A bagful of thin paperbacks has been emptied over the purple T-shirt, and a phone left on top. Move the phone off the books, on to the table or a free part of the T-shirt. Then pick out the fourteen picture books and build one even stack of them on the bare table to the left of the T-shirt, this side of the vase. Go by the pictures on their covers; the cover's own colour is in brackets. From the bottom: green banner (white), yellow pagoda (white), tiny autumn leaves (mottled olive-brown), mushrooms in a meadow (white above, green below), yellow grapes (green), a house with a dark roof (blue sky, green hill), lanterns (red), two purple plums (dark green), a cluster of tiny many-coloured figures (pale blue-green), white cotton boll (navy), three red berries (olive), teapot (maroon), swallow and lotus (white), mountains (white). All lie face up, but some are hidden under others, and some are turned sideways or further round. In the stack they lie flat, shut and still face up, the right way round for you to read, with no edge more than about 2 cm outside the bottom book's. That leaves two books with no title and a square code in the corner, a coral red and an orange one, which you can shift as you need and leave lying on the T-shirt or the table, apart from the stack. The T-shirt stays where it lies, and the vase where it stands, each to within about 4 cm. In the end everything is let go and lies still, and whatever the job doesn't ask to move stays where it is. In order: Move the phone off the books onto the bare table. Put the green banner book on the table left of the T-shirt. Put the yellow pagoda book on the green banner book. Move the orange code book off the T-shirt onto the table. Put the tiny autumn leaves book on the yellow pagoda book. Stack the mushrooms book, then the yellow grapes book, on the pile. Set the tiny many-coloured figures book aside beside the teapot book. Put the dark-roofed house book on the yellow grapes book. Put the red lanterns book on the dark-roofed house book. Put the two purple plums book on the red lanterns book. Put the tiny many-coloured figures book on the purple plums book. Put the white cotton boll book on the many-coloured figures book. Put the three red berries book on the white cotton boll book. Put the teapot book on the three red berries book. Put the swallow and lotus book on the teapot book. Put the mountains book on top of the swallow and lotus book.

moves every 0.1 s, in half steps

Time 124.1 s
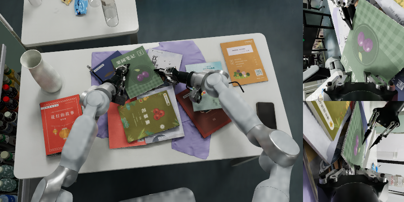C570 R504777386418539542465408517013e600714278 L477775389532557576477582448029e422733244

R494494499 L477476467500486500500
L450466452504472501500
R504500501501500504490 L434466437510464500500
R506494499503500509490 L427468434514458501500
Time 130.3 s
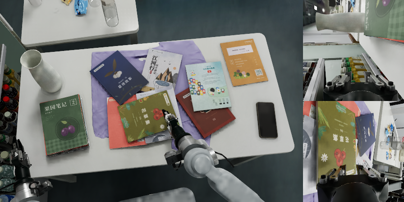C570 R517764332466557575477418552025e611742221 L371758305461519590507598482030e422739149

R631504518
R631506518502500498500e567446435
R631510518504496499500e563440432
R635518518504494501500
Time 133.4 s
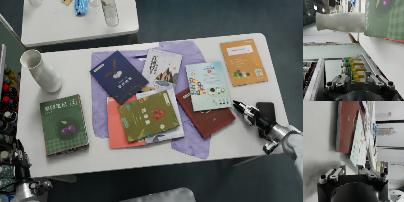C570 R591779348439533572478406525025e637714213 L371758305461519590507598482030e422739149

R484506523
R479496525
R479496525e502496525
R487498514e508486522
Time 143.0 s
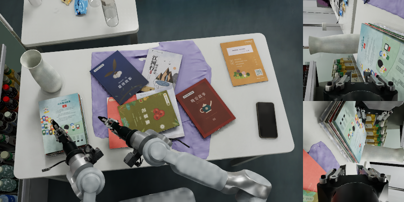C570 R451761327426542552465409524025e589744252 L409758321444532576517595472030e443757175

R594512598496496491500 L626508557491530492500e537512531
R595516594494494491500 L615508551491538494500e518506515
R598516599496496489500 L608508546493544493500
R598514599496496489500 L587522538495544495500
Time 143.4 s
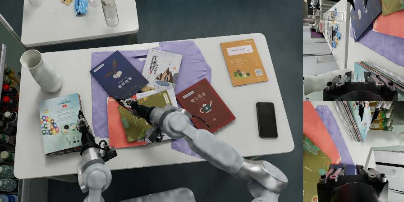C570 R468762345425548546459412525025e598736259 L433761332470539587512592462030e443758179

R596516597494494491500 L575538534494542497500
R600514599494496491500 L558552525494534499500
R600516599494496489500 L543550520494526499500e445488510
R595528592496496489500 L530540512496518499500e452488509
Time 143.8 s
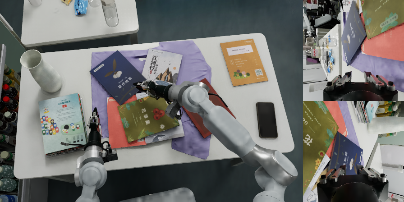C570 R484763361425553540453415525025e601729265 L444769336490543590506590457030e435756180

R591538590496498491500 L517524509498512502500
R577546569493498493500 L511514504498506500500
R561542556495500493500 L504504503
R537534533495500495500
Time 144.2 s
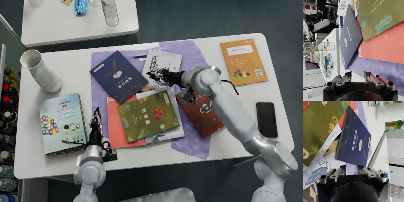C570 R498769377427557537449418525025e600724271 L446772337494543590503590457030e432755181

R525526519
R515516507
R508514499 Le489496502
R505510497 Le489496502
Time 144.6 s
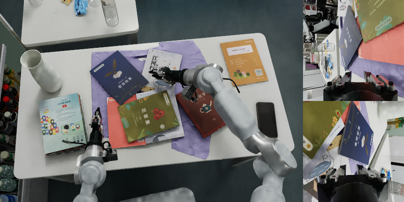C570 R500771379427558537449418526025e599723272 L447772337495544590503590457030e431755181

R505510497
R505510497
R505510497
R504508499
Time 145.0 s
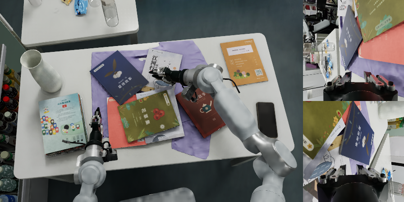C570 R500771379427558537448419526025e599723272 L446772337494544590503590457030e431755181

R504506499
R502504498
hold
R502502500500498500505
R493512503
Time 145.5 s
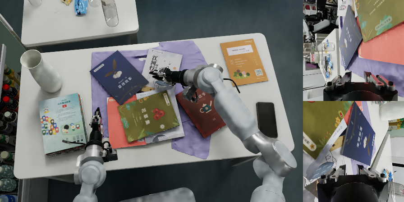C570 R501773379427559536448419526028e598723272 L446772337494544590503590457030e431755181

R486522508
R479526504
R482528507
R480516500e494492511
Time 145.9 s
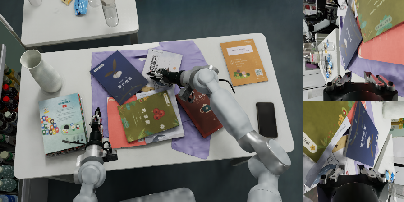C570 R497777380427558536448419526030e595724273 L446772337494544590503590457030e431755181

R474504489e501490506
R473502483
R469502480
R467502478
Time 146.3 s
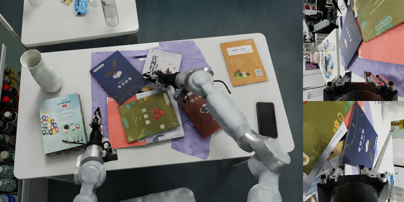C570 R493777378428558537448419526030e595723274 L446772337494544590503590457030e431755181

R467502478
R465502477
R466504475
R466504475
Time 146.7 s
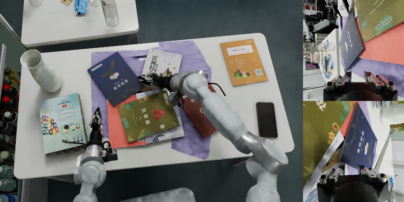C570 R487777375428558537448419526030e594725274 L446772337494544590503590457030e431755181

R468504476e498502500
R466504474e498502500
R468502476
R469500478
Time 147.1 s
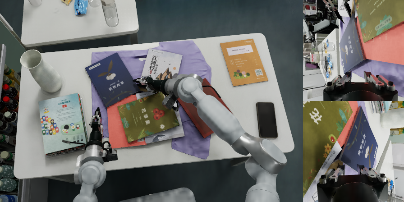C570 R482778371428559537448419526030e593725273 L446772337494544590503590457030e431755181

R467500478
R482490485
R497478493
R504466499
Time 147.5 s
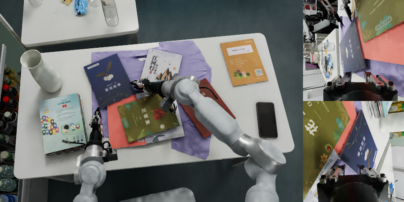C570 R480776368428559536447419527030e593726273 L446772337494544590503590457030e431755181

R504456499
R498466500
R498484502
R500496502
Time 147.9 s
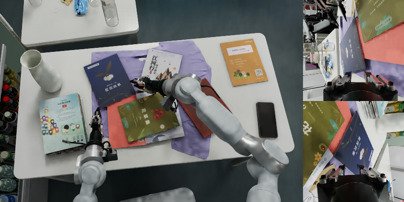C570 R480772368427559536448419526030e594725273 L446772337494544590503590457030e431755181

R500496502
R500496502
R500496502
R500496502
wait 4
R478502500 L504514501504498501500
R455504502 L509526504506498501500
R441508501 L516542501504498501500
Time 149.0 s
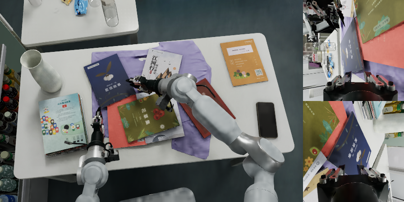C570 R475771369427558536448418526030e591725274 L447774338493541591503591459030e432755180

R445510502 L514540501506496501500
R449512503 L509528497
R447512503 L505516497e486496501
R447512503 Le479494504
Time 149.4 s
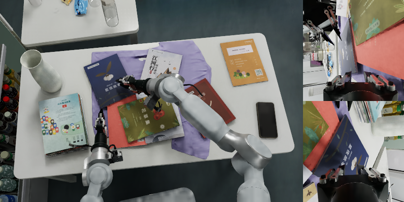C570 R463773369427558536448419526030e581726278 L448779338491538592503592462030e433755180

R446510504
R446510504
R449510503
R453512502
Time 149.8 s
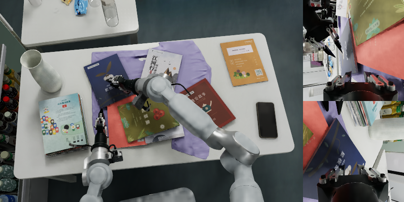C570 R452774370427558536448418526030e572726280 L449779338492538592503592462030e432755180

R459514503
R473520503
R485524503
R496518501 L500500510
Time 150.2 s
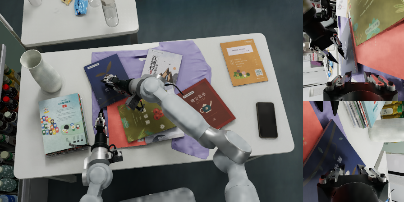C570 R447776371427558536448418526030e567726281 L449779338492538592503592462030e432755180

R498508498e503488509 L498500522
R499508496e506486509 L500500524
R504508501 L500500520e490500523
R504508501 L503502517e488498520
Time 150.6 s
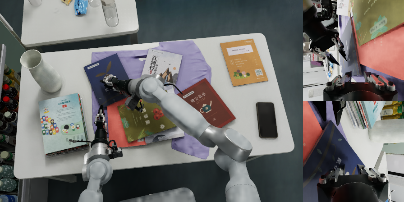C570 R446776371427558536448418526030e567724282 L448779343492538592503592462030e432756184

R504506499 L500500510
R502506498 L501502508
R502506498 L498502512
R502506498 L499500516
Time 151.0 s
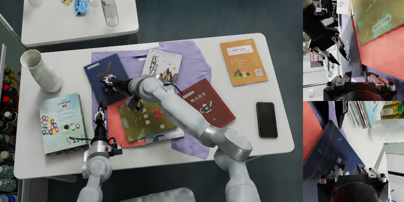C570 R446776371427558536448418526030e567724282 L448779345491538592503592462030e431756187

R502506498e507488507 L502500513
R502506498e507488507 L503500507500502498470
R502506498 L504500503500502498470
R501506496 L500494502502500500481
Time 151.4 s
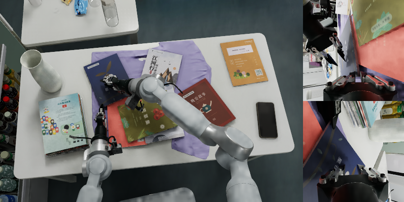C570 R446776371427558537449418526029e568723283 L448780346492539592503592461012e431756188

R501508496 L499490504502500500488
R501508496 L499490504502500500488
R501508496 L499490504502500500489
R501508496 L499490504
R501508496 L500492502
R501510494 L500494502
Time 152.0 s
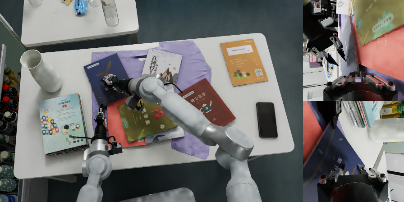C570 R446776371427558537449418526029e568722283 L448780346492539592503592461012e431756188

R501510494 L500496502
R501510494 L500496502
R501510494
R501510494
R501512494
R501512494
R503500492
R506488491
R526474480500512498500
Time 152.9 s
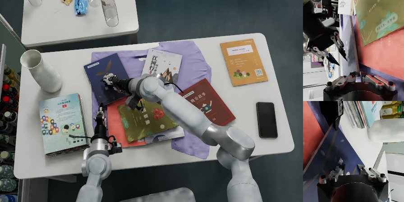C570 R448774371429559538448419527029e571723282 L448778347492537592503593463011e431756188

R543462473502524500500 L500506498
R551464454503532505500 L501514494
R552466450505538507500 L501514494
R555474441505538507500 L501514494
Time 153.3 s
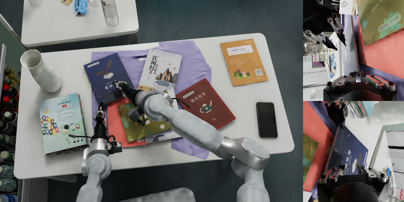C570 R462771364442557558458418539030e583729274 L448777347492537593503593463011e431756188

R559472442505538505500 L501514494
R568472439505540505500 L501504496502500500490
R573470436507540505500 L500494498508500501490e493498493
R580480429505534505500e519568398 L500474500518500501490e495498485
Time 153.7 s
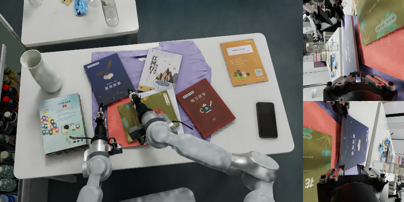C570 R480766354462553576472416546030e592735262 L448777346492533594503594467010e431756187

R584486428505528505500e495600347 L500456500528500503490
R590496429503524509500 L500452500532500502491
R593492434504518509500 L500452500532500502493
R601486439507508505500e559510375 L484430477516502501494
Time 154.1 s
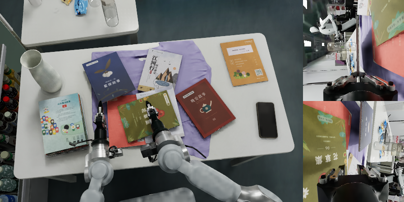C570 R499766340472550582481413546030e598747235 L448768345492515599501599485006e431755182

R599490437505502505500e572492375 L470406454500502500494
R603490439506494503500 L453390436500504500494
R599490437505488505500 L453402424500506500494
R593496438506486503500e586432375 L443444408496506501494
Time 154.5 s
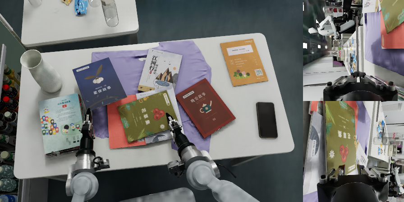C570 R519766327466546582481411542030e617738212 L439754331495519598501598481006e420747169

R581506435504486503500e565428376 L442462404496506499494e432424402
R563520442502492502500 L435478401498506502494e437412397
R547524454502494500500 L434476405500506502494
R524518468 L420482416502506500494
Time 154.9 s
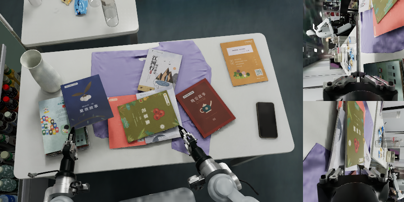C570 R530770316460545580479411540030e626726195 L426752311500522597501597478006e410731149

R517512483e504486468 L407480428506508501494
R507502493e494498479 L397494439509506504494
L398508447512506502494
R501494504 L414516458510504500494
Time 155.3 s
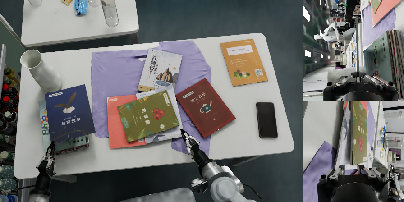C570 R532772314460545580479411540030e627725192 L407752299506516599500599484006e407718138

R499494504 L427512466510502502494
R499494504 L455504480508502501494
R499496504 L470500488
R500496502 L488492498
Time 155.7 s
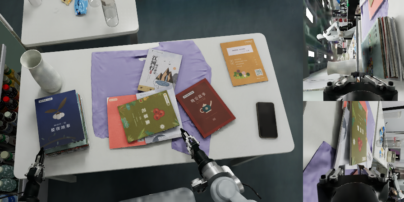C570 R532772314460545580479411540030e626725192 L399755294507513599499599487006e407716136

L498488502
L501486504
L503484505
L503484505
L503484505
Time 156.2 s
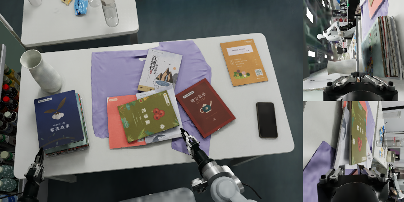C570 R532771314460545580479411540030e626725192 L398755294507513599499599487006e407716136

L501490504
L502492502
L500496502
hold
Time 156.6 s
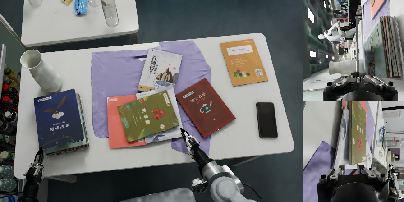C570 R532771314460545580479410540030e626725192 L399753295507512599499599488006e407716136

hold
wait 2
R495508507504498503500 L499516496502502498494
R489516514508498503500 L497534491
R491530515508500503500 L494550489498504500494
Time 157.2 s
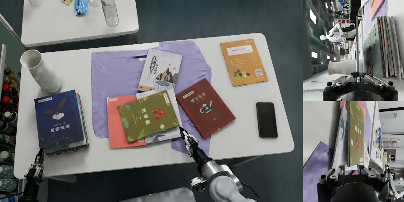C570 R530772316458540582481408535030e625727192 L398757294509510599499599490006e407717137

R490528512508500503500 L496548489
R497522508 L495528495500502502494
R496514511 L500518500489502502520
R491506519 L502512502477500502520
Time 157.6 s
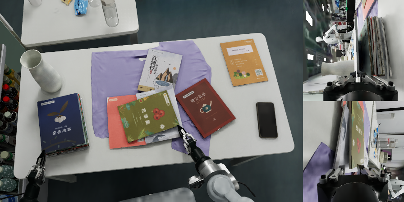C570 R529774318458537583482407532030e622730192 L398762293510514599499599486009e406717138

R491506519 L502506502475500504516
R491508515 L504502501481502503505
R494508513 L502504500483500503500
R494508511 L500508500483500503500
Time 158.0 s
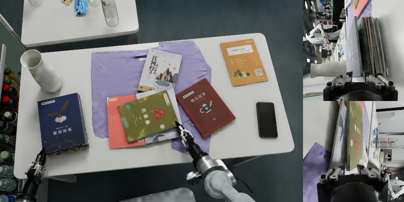C570 R527774322458537583482407532030e620733195 L398764294510530595497595470025e402711138

R494506511 L502506500484500501500
R492508511 L500506500484500501500
R494508509 L500504500487500502500
R497508504498500500470
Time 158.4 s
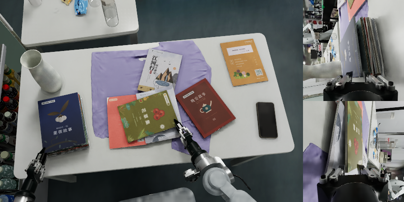C570 R526774325458537583482407532024e619735197 L398764294510539592496592461025e399709139

R500508500498500500470 L500504498
R500504498500500500481 L501506496
R501508496498500500489 L501506496
R501510496498500500489 L500504498
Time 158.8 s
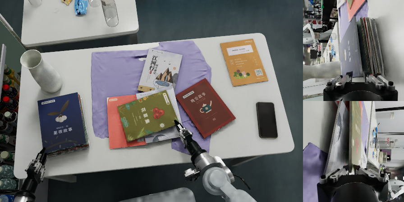C570 R526774325458536583482407532012e619735197 L398764294510539591496592461025e399708139

R501510496498500500489
R501510496
R501508496
R501508496
R501508496
R501508496
R501506496
R500506498
R500506498
R500498498502500502490 L498500489
R500490498508500503490 L497500481
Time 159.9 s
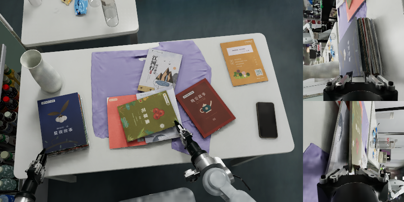C570 R526775324457535583483407531012e619735196 L398765293509540591496592460026e400708138

R500470500517500509490 L496480465
R499450504526500513490 L496458453
R501442506530500516490 L545456467511504498534
R503442507532502516493 L592464486521506498534
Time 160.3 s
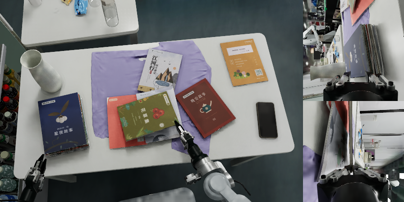C570 R525767324454517587492402515006e619734193 L403758286511535593495594466044e406705130

R486426510522484512495 L621474494523508494524
R463408512511466508495 L625478494521508494508
R459410523513460506495 L624478498521508494500
R450430519513456508495 L624476498523510494500
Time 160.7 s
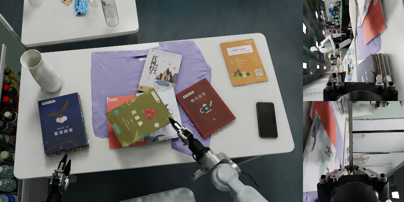C570 R517757323433510574495401509006e623731200 L428753285517519597496598482060e414710127

R456456518511456506495 L618478497523508494500
R458458519511456506495 L612480498521508494500
R458460519509456508495 L594484499516506493500e517526507
R460460521509460508495 L573486499513504494500e511522508
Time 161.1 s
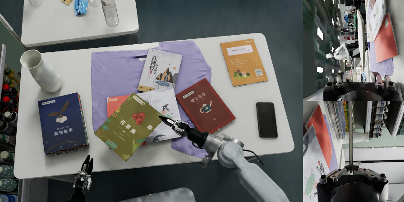C570 R508754324412505547497400505006e625731216 L448749284521504598499600496060e420716127

R466462520509468506495 L551490499509504497500
R472464517509474506495 L531496499505502497500
R479470514507482505495 L512498500
R485472514505490505495e506480548 L504500501
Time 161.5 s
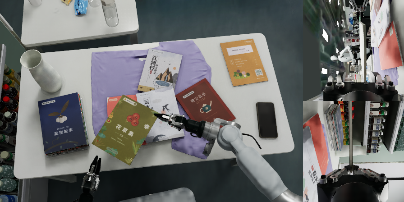C570 R503752326405502532498400502006e622732227 L454748284523501597501600499060e421718128

R492474509505496505495e512478533
R499476508
R497478506
R497474506
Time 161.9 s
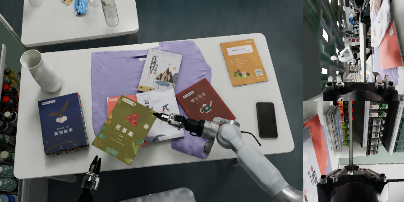C570 R502752326405502531498400502006e624729231 L454748284523500597501600499060e421718128

R497474506
R497478504
R499486504
R500492502
